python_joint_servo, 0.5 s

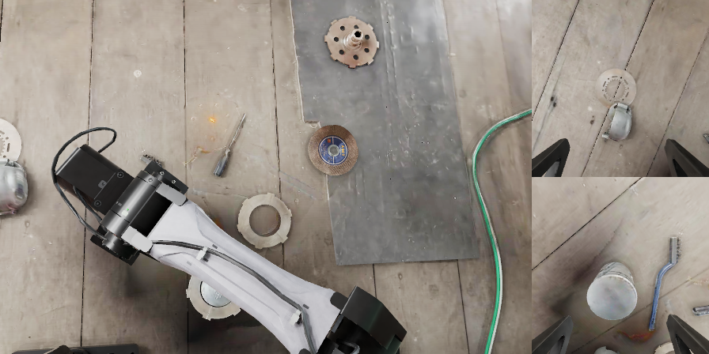R joints 55 114 96 -59 1 0, 248 120 94, 11 16 -98, 81 -59 0, 92. L joints 23 89 83 -59 1 0, 340 372 188, 38 14 -92, 37 -93 1, 92. Camera 178 21 767, 18 -15 -97, -3 -99 15
right.servo_j([0.955, 1.997, 1.670, -1.035, 0.015, 0.003])
right.gripper.move(0.092)
left.servo_j([0.397, 1.562, 1.451, -1.032, 0.024, 0.008])
left.gripper.move(0.092)

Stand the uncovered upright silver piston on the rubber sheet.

right.servo_j([0.962, 2.020, 1.680, -1.028, 0.016, -0.005])
